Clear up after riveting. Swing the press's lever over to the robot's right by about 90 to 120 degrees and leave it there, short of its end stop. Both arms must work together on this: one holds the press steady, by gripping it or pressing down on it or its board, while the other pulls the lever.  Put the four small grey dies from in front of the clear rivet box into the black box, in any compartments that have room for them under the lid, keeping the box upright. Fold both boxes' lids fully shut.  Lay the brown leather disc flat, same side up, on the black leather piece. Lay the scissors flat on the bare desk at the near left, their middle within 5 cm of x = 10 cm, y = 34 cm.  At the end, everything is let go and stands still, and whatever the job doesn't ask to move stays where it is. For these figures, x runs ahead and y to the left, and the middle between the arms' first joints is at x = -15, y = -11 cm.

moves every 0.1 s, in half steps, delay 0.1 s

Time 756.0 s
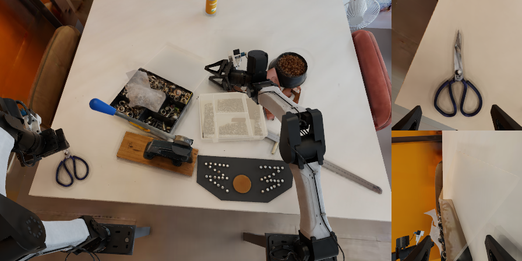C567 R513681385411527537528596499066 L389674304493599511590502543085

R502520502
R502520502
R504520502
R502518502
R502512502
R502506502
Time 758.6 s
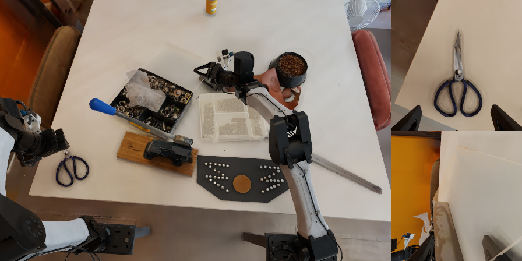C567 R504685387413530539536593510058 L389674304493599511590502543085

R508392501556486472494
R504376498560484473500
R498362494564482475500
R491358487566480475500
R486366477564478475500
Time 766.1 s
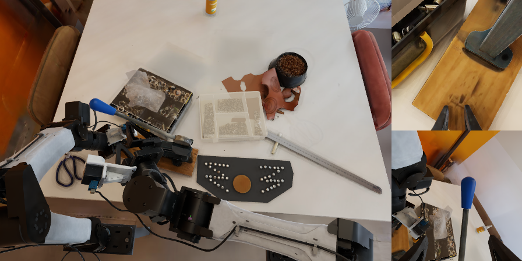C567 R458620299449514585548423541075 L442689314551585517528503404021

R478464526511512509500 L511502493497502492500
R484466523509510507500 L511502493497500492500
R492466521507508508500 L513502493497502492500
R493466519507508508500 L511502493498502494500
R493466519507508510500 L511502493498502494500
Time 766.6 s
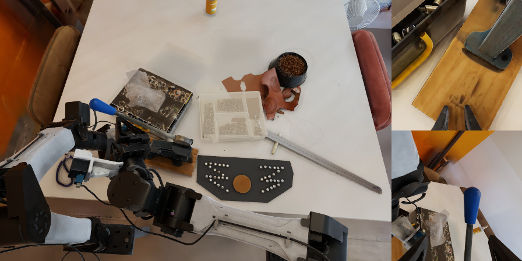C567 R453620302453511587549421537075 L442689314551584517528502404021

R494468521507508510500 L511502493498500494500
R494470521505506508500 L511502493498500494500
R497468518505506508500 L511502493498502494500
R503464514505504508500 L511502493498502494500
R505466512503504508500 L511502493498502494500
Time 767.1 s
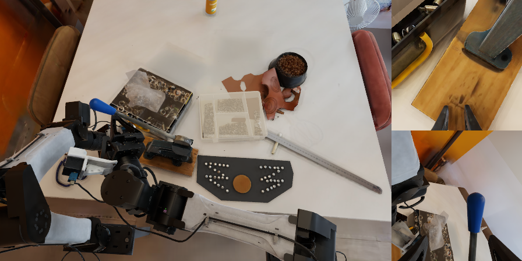C567 R450621303454510588549420534075 L442689314551584517528502404021

R507466510503504508500 L511502493498502494500
R507466510503504508500 L511502493498500494500
R507468510503504508500 L510502493498500494500
R507468510503504508500 L508502495
R507468510503504508500 L506502496
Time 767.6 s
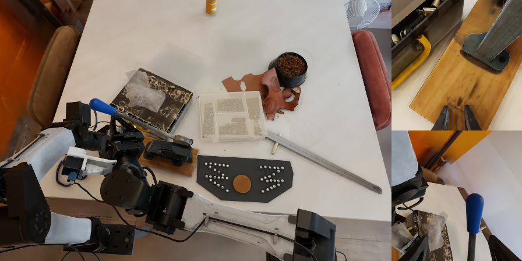C567 R450620303454509589549420534075 L442689313552584517528502404021

R507468510503504508500 L504502498
R507468511503504508500 L504502498
R505472508503502508500 L504502498
R505482508500502506500 L504502498
R504488506 L504502498
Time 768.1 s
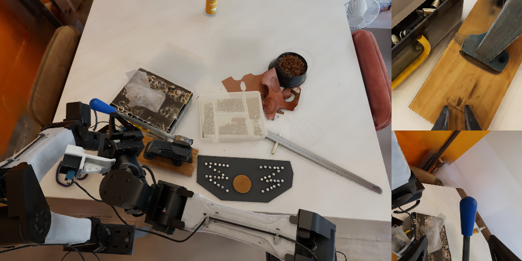C567 R450618304455508589551421533075 L443689313552584517528502404021

R504488506 L504502498
R504488506 L502502498
R504490506
R504492506
R504492506
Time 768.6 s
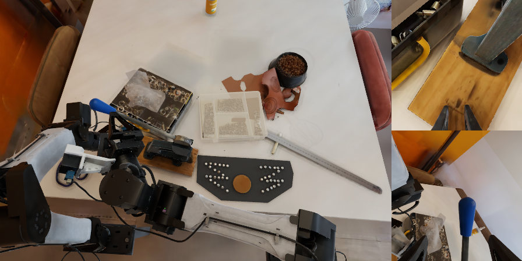C567 R450617304455507589552421533075 L443689313553583517528501404021

R504492506
R504492506
R504492506
R504494506
R504498504
R504498502
hold
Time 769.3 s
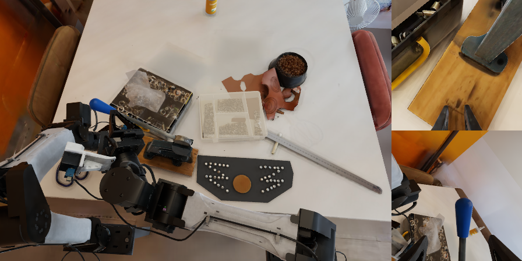C567 R451617304455507589553421532075 L443689313553583517528501404021

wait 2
R492498527498500502500 L497510492496500502500
R484494547498500504500 L495514488492500505500
R480496552 L495516486492500505500
R476512546496498500500 L493522483490500507500
R470522532496494498500 L490526479489500507500
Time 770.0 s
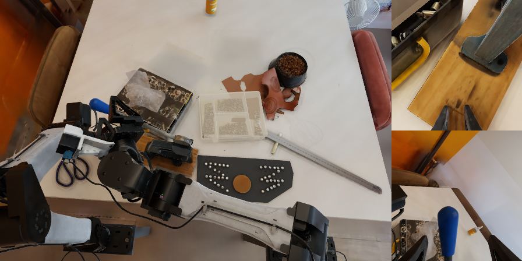C567 R451613312459505591557424530075 L443689313554583517528501404021

R468522527496492498500 L488530477487500509500
R475520516496492496500 L488530475487500509500
R479518516496494496500 L488536471485500511500
R481516512498494496500 L485540467483500513500
R479518512498494498500 L483544463481500514500
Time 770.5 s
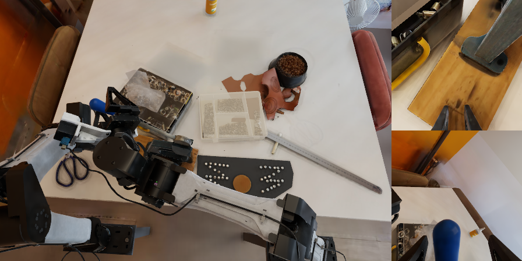C567 R448613318458505591558425531075 L443689313554583517528501404021

R481522510498494496500 L483544463481500514500
R484522505498494496500 L483548461479500514500
R486518501498494496500 L481552457477500516500
R488514497498494496500 L480556453475500518500
R488514497 L480558451475500518500
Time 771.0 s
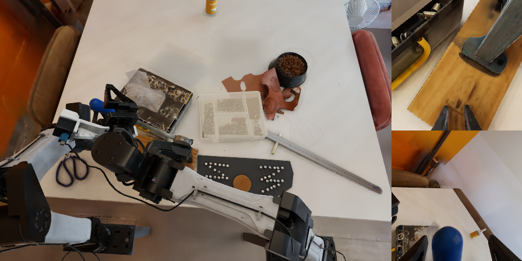C567 R447614319458506590557424532075 L443688313555582517529501404021

R488514497500496498495 L480558451475500520500
R488514497500496498495 L478556454475500520500
R488514497500496498492 L478554456477500520500
R488514497500496498492 L478554456475500520500
R488514497500496498492 L478556456475500520500
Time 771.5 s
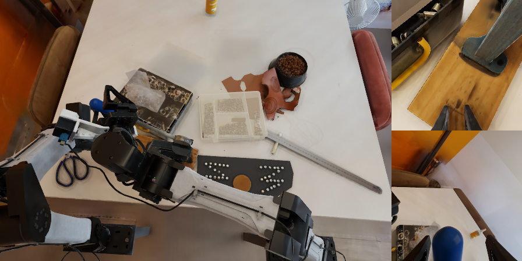C567 R447614319458506590557424532066 L443688313555582517529501404021

R488514497500496498492 L478556456475500520500
R490512497500496498492 L478558454475500520500
R492506497500496500492 L478556454475500520500
R496500496500498500492 L478556454475500520500
R498498498500498500492 L478556454475500520500
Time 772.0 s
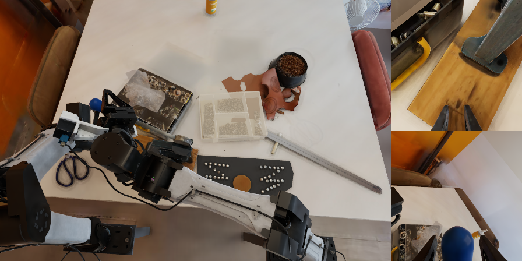C567 R446616319457507590556424533050 L443688313555582517529501404021

R498498498500498500492 L478556454475500520500
R498498496500498500492 L478556454475500520500
R498498498500498500492 L478556454475500520500
R498498498500500500492 L478556454475500520500
R498498498500500500492 L478556454475500520500
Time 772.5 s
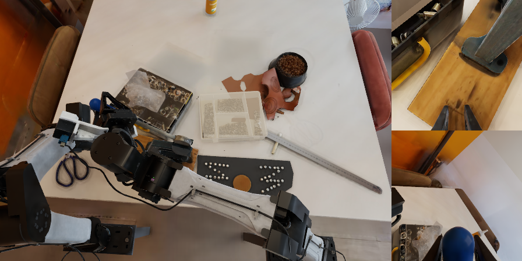C567 R445616319456507590556424533037 L443688313555582517529501404021

R500498498500500500492 L478556454475500520500
R500500498500500500492 L478556454475500520500
R500500498500500500492 L478556454475500520500
R500498498500500500492 L478556454475500520500
R500498498500500502495 L478556454475500520500
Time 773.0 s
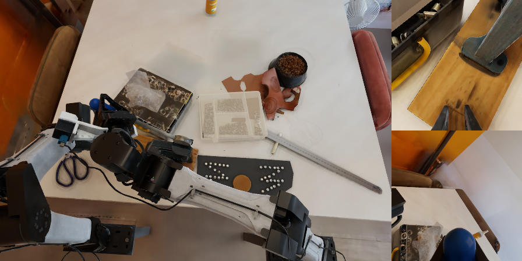C567 R445616319456508589555424534026 L443688313555582517529501404021

R502498498500500500495 L478556454475500520500
R502498498500500500506 L478556454475500520500
L478556454475500520500
L478556454475500520500
L478556454475500520500
L478556454475500520500
L478556454475500520500
L478556454475500520500
L478556454475500520500
R520474494495506512500 L478556454475500520500
R539452489492512525500 L478556454475500520500
R561430483487518537500 L478556454475500520500
R583410478484524547500 L478556454475500520500
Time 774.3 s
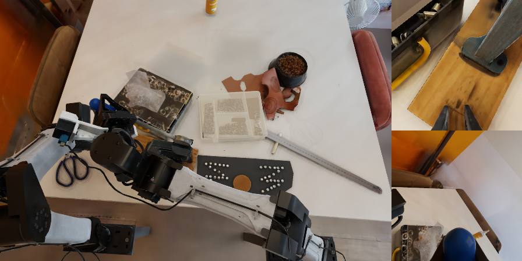C567 R445616319456508589558426535026 L443688313555582517529501404021

R602400472484530551500 L478556454475500520500
R614400471484532551500 L478556454475500520500
R618408471486534551500 L478556454475500520500
R618420473488534549500 L478556454475500520500
R595438479491528539500 L478556454475500520500
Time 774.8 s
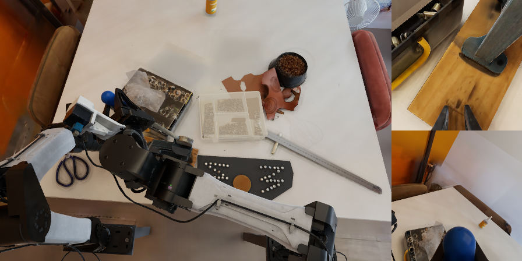C567 R458603315464506593578448534026 L443688313555582517529501404021

R599446480493528539500 L478556454475500520500
R605450480493530541500 L478556454475500520500
R593456483495526535500 L478556454475500520500
R601462482495528537500 L478556454475500520500
R607464480493530541500 L478556454475500520500
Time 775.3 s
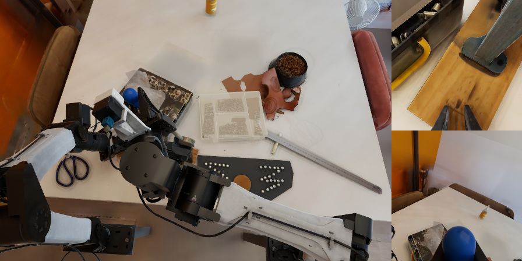C567 R470596311471504596590467529026 L443688313555582517529501404021

R623468476494530547500 L478556454475500520500
R629474476492528551500 L478556454475500520500
R631482476492524553500 L478556454475500520500
R627492476492522553500 L478556456475500520500
R621502477492520553500 L478556454475500520500
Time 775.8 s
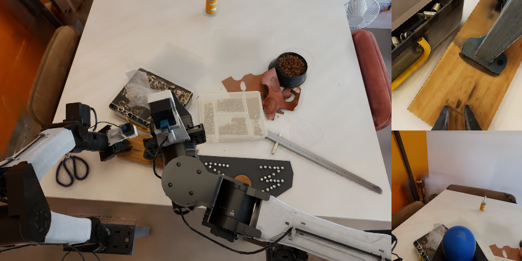C567 R490592306478501598597497522026 L443688313555582517529501404021

R615508477494516551500 L478556454475500520500
R609518477494514551500 L480556453475500520500
R605524480494514551500 L478556454475500520500
R601532482492514551500 L478556454475500520500
R597538482492512551500 L478556454475500520500
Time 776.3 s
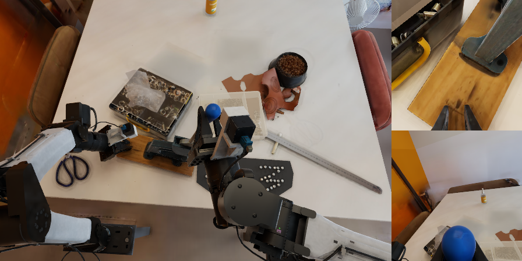C567 R508595300481499598594528518025 L443688313555582517529501404021

R593546485492512553500 L478556454475500520500
R589552487494510553500 L478556454475500520500
R562538493495510537500 L478556454475500520500
R554538496495510535500 L478556454475500520500
R548538498494508531500 L478556454475500520500
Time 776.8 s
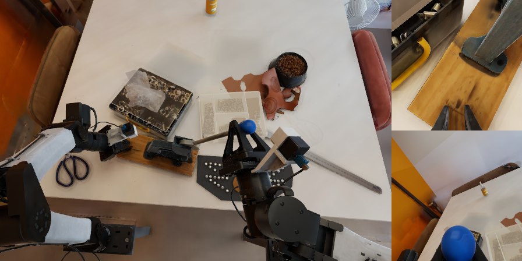C567 R521602297484497599583553516025 L443688313555582517529501404021

R552544498495508533500 L478556454475500520500
R540534501496508524500 L478556454475500520500
R532532503496508520500 L478556454475500520500
R528530504495508518500 L478556454475500520500
R528532504495506516500 L478556454475500520500
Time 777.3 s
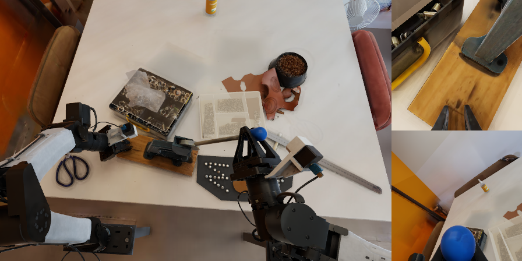C567 R527607295485496599574565514025 L443688313555582517529501404021

R528532504495506514500 L478556454475500520500
R526530504495506512500 L478556454475500520500
R525530506497506512500 L478556456475500520500
R523530506497506510500 L478556456475500520500
R523528506497506510500 L478556454475500520500
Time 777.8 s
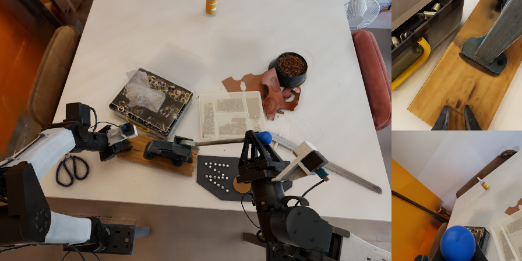C567 R530609294486495599569571513025 L443688313555582517529501404021

R519524507496506506500 L478556454475500520500
R515522507496506502500 L478556454475500520500
R513518507496506500500 L478556454475500520500
R511518507496506498500 L478558454475500520500
R511518507496504498500 L478556454475500520500
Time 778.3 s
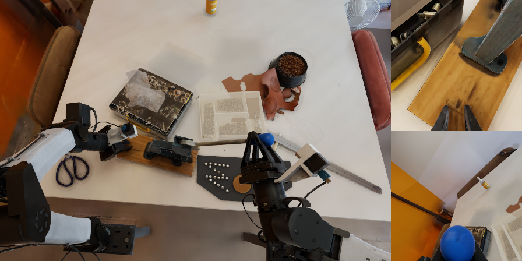C567 R531610294486495599566574513025 L443688313555582517529501404021

R511518507496504498500 L478556454475500520500
R511518507496506498500 L478556454475500520500
R513518507496506498500 L478556454475500520500
R506508504498502500540 L478556454475500520500
R498498498500500500540 L478556454475500520500
R498498496500498498539 L485540467483500513500
R498500496500500498517 L492522481491502509500
R500500498500500498509 L497500490494502506500
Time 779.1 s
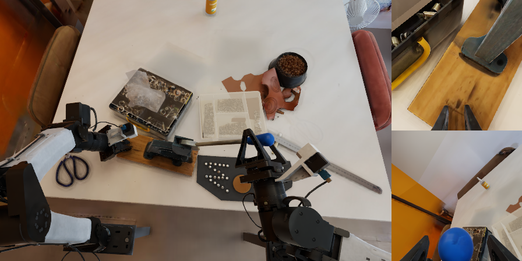C567 R532610295487495599564575513080 L443688313555582517529501404021

L500476500500502502500
R502502476 L498448502
R506504451 L498420504
R511504431 L497394512504502504500
R529508430500504494500 L502384522506502506500
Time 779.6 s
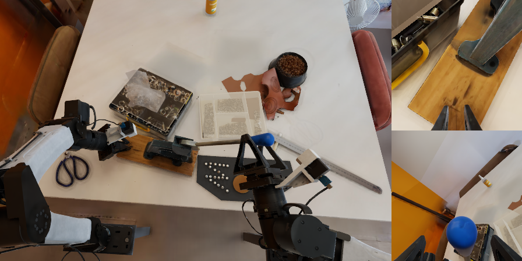C567 R530610290484494599563577515080 L443684313555582514528497404021

R541512437499508492500 L506388522
R548514442499510490500 L508398519
R558514451499510488500 L513426535
R565512459499510488500 L520452553
R573510464499510488500 L527476568
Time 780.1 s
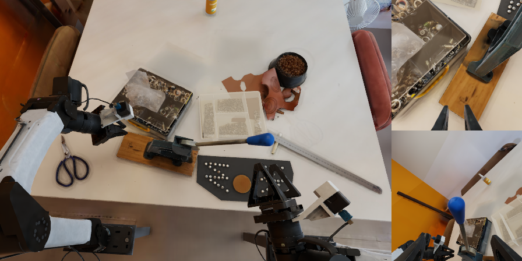C567 R538611276483493598561578516080 L447665321555582516527501404021

R552506478499510488500 L526498578
R533504489499508488500 L522506583502496504500
R520500498499508488500 L518506577506496504500
R508502497501504488500 L511516563508496505500
R502506498501500486500 L504520552510496505500
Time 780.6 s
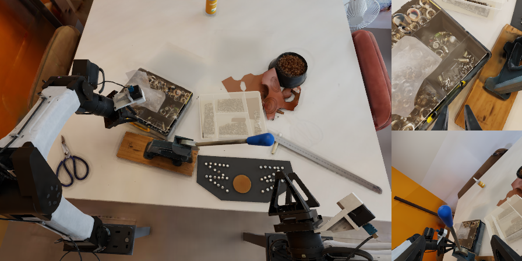C567 R545610273488495599560579512080 L452669332555582511527495404021

R496508496503500486500 L499520542510496505500
R496508496503498486500 L497516538512498505500
R494508496503498484500 L498516530510498505500
R492508497503498484500 L498516524510500505500
R492510497503498484500 L497516518508500505500
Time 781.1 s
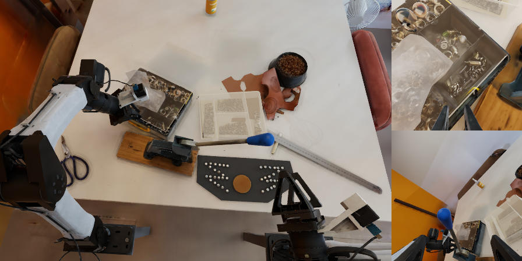C567 R546610273489495599559580511080 L453675337555583513528496404021

R490510497503498482500 L495510516506500504500
R490510497503498482500 L495506516506500504500
R490510497503498482500 L497508514506500504500
R488510497503498482500 L497510514506500504500
R488510497503498482500 L497510512506500504500
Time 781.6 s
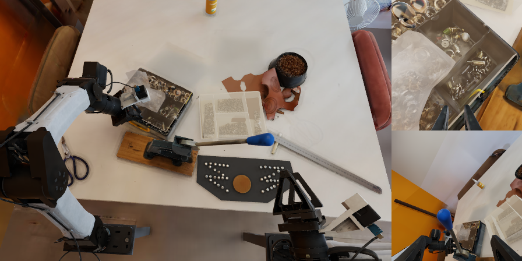C567 R546610273489495599558581511080 L453678338555583513528497404021

R488510497503498482500 L497508512506500504500
R490510497503498482500 L495508510504500506500
R490510497503498482500 L495508508504500506500
R490510497503498484500 L494508506502500506500
R490508499501498486500 L494508506502500506500
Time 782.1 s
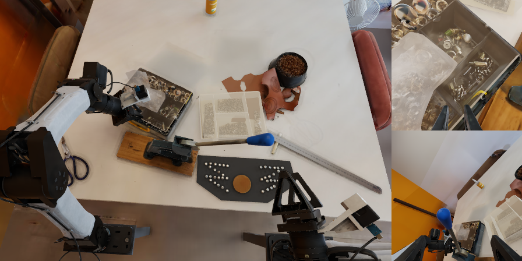C567 R546610273489495599560579511080 L454678338555582514528498404021

R490508499501498488500 L494508506502500506500
R492508499501498488500 L494508506502500506500
R494506498501498490500 L494508506502500506500
R494504498501498492500 L494508506502500506500
R494504498501498492500 L494508504
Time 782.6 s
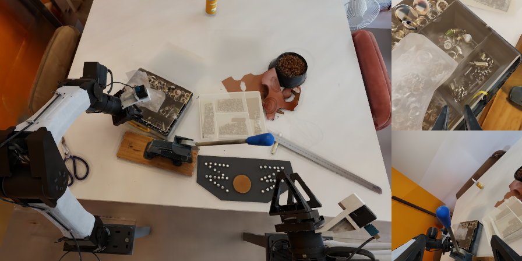C567 R546611273488495599562578511080 L454678339555582514528498404021

R496502498502498494500 L494508504
R496502498502498494500 L494508502
R496502498502498494500 L494508502
R496502498502498494500 L494508502
R496502498502498494500 L494508502
R496502498502498494500 L494508502
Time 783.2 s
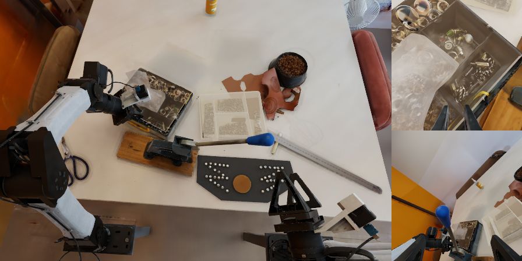C567 R545611273488495599563577511080 L454678339555582515527499404021

R496502498 L494508502
R496500498 L494508502
L494506500
L494506500
L494506500
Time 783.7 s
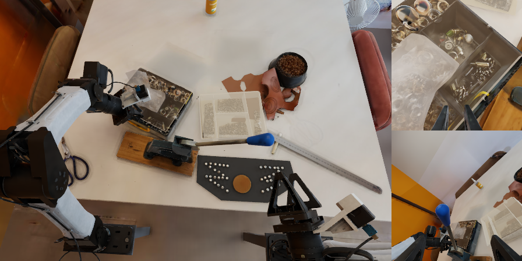C567 R545611273488495599565575512080 L454678339555582515527499404021

L494506500
L492472497
L487438491
L462418471
L440402451
L427400437506500496500
L431402437510502495500
